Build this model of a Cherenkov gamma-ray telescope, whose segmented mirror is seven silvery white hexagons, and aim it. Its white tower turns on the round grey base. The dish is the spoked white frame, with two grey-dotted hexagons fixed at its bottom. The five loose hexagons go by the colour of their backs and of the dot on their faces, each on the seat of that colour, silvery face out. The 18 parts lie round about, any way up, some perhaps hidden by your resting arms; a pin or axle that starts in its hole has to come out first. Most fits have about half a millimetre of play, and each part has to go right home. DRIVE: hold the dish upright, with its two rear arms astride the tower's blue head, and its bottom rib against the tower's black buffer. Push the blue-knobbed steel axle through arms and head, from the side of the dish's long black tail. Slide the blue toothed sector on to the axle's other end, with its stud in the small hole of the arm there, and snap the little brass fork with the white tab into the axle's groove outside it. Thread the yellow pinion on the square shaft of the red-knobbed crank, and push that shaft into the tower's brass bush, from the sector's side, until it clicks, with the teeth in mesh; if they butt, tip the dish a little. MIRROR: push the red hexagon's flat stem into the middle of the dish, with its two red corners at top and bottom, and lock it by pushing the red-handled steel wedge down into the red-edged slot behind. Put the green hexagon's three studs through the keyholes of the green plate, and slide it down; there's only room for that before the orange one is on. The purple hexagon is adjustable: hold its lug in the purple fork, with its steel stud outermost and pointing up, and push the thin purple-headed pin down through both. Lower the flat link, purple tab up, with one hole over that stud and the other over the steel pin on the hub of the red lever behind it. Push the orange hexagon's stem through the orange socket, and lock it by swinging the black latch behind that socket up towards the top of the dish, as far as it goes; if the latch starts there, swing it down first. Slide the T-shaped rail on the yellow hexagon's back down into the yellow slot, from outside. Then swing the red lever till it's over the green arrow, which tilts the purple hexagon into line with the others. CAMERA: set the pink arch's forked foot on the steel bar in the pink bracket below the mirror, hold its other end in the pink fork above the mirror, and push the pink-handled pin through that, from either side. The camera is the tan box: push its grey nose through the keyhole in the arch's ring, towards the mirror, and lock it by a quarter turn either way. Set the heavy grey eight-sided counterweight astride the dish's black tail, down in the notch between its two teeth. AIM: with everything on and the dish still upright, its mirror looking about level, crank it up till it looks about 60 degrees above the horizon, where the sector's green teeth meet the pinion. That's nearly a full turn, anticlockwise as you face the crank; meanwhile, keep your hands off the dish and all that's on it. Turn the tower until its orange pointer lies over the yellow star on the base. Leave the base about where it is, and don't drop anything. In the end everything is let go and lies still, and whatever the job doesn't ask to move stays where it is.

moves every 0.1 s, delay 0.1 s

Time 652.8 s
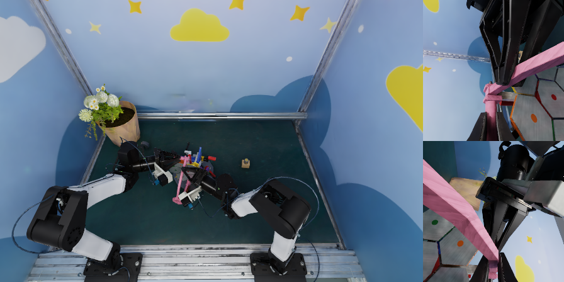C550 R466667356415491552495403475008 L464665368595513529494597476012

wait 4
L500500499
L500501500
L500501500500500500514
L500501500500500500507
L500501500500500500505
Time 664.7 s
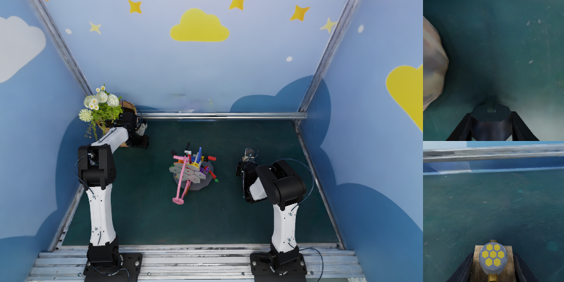C550 R540708394510536593599501488038 L404712422506591542599499486042

R500495499 L500483506504500500490
R500493500 L500482506504500500490
R500493500 L500483506504500500490
R500496500 L500483506505500500490
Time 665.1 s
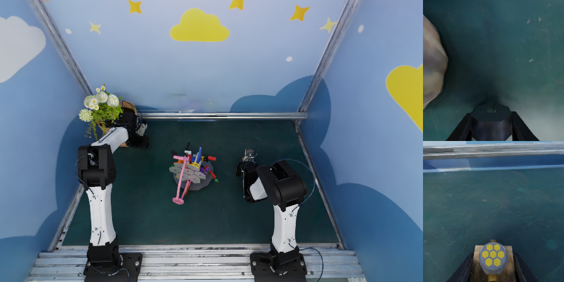C550 R540707394511537592599500488038 L404712422506591541599499486042

L500484506504500500490
L500486505504500500490
L500486505504500500490
L500489504503500500490
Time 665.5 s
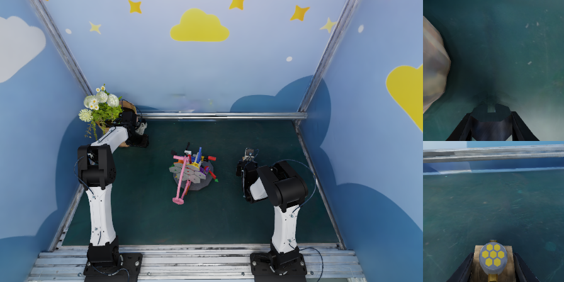C550 R540707394510537592599501488038 L404710423506590543599500486042

L500494503
L500499502
L500502501
L500502500
